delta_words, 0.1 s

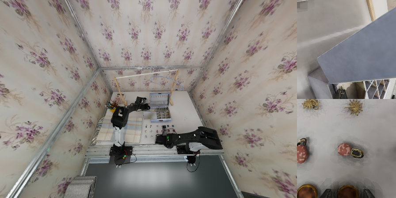R 147 871 243, -3 87 49, 100 0 5, 37. L 17 820 543, 78 59 24, 63 -74 -24, 0. Camera 886, 0 77 64, 100 0 0

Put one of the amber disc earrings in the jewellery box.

R right 1 down 1 near 1 tipaway 0 close 2 L left 1 down 11 near 2 tipnear 1 tipleft 1
